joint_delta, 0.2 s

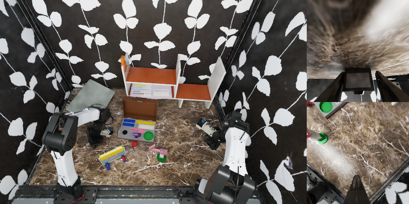R joints -27 72 62 -72 -24 -71, 228 -343 153, 29 30 -91, 71 -70 0, 0. L joints -14 114 72 -68 -19 41, 271 291 17, -25 37 -89, -84 -54 2, 70. Camera -131 -64 882, 65 -1 -76, 0 -100 2

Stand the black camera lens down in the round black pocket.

L508486491518512514501
